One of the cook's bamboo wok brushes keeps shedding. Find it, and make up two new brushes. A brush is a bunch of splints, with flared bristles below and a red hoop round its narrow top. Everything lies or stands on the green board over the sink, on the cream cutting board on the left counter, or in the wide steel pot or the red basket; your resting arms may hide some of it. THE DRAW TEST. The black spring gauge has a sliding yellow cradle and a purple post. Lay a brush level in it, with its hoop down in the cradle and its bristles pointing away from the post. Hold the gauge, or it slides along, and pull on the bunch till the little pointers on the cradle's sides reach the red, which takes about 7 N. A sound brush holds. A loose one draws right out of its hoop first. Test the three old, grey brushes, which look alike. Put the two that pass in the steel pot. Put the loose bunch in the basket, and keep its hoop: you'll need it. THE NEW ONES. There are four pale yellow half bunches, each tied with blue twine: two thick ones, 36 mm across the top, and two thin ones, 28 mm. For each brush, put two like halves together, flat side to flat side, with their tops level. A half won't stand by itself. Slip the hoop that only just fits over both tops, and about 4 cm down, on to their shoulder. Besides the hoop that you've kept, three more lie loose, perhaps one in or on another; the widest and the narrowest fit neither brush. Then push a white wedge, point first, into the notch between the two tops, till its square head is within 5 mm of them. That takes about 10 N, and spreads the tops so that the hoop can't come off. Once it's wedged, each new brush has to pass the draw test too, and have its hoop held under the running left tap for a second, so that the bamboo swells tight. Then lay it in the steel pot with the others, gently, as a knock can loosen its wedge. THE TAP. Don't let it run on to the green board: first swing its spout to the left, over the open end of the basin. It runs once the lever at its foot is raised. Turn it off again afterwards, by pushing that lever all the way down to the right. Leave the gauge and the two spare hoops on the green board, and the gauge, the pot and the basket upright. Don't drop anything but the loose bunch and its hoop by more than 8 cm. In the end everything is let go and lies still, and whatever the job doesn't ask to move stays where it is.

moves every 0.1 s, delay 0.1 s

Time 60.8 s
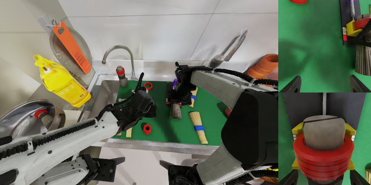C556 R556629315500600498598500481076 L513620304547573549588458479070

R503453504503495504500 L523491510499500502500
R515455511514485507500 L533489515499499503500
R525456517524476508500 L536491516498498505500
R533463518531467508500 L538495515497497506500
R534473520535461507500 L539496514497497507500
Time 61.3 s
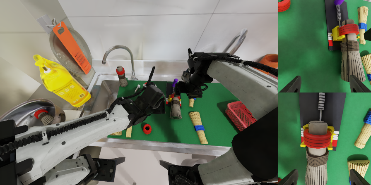C556 R563612319495599512599506491076 L526614307549573548587457476070

R529488526538459509500 L539499514497497508500
R524495534541459511500 L538501513497497509500
R517498541544460513500 L533504511497496509500
R511495544547461514500 L529507509497496509500
R498495551545461516500 L523510508497496509500
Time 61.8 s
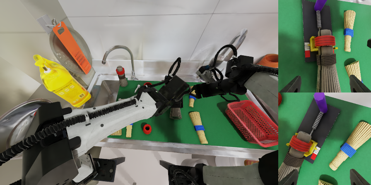C556 R579608325473585546594514531076 L544609311548575546588459475070

R487500554541460518500 L520512507497497508500
R471504563536460518500 L516516508498497507500
R464497570536461518500 L515518508499497505500
R462498565534467514500 L511525509500497504500
R459505555530472510500 L508529509501497503500
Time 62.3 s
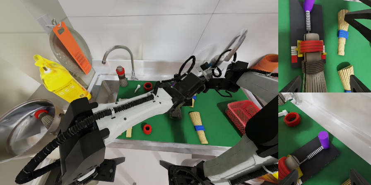C556 R577611346438555555571510570076 L553610313545577544589461476070

R462518532517481509500 L502531508500497504500
R468527518507489507500 L499532507500497505500
R478521509503493506500 L498528506500497504500
R484515505503495505500 L498525506500497504500
R488513502501496506500 L500521507501497503500
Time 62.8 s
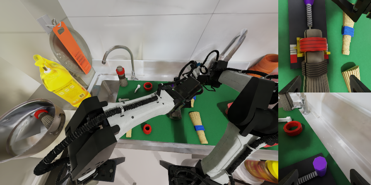C556 R568615356427544552558501581076 L554615312543579543590463477070

R488514501500496506500 L501518508501497503500
R488515499499496507500 L501518508501497503500
R488515499498496507500 L500518507501497503500
R489514498498497506500 L501513506501497502500
R492509499498498504500 L501505505
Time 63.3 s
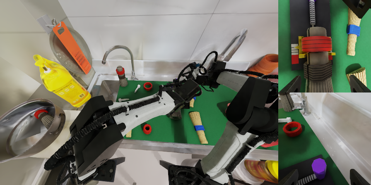C556 R567616357425542551557500582076 L553619313541581543591465478070

R495502499 L501499504
R499497501 L501497502
R501498501 L501498501
hold
hold
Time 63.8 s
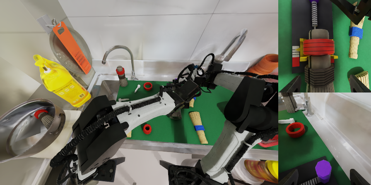C556 R564619357422540549555504583076 L553621314540580545592466479070

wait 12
R498504502501500498484 L502506502498500500500
R495509503501500497484 L503512504496500500500
R495510503502500497491 L502514504496500500500
R494513503 L501517501496501500500
R493516502 L501515500
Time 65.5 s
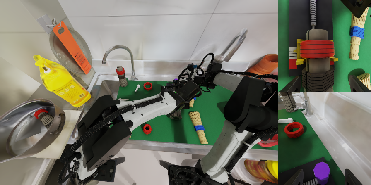C556 R564619358423540550555502584060 L555623315539581544592466480070

R494518501 L501513501
R494519501 L500514502
R494520500 L500516502
R494520499 L500518502
R493519499 L500521501
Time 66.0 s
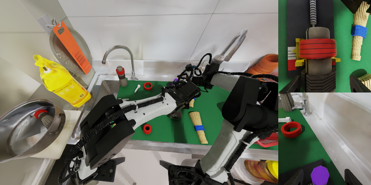C556 R562621359423540550555499584060 L555625315540581543592466480070

R494518499 L499519500
R495516498 L498517499
R497514497 L496514499
R497513497 L495513498
R497513497 L495512498
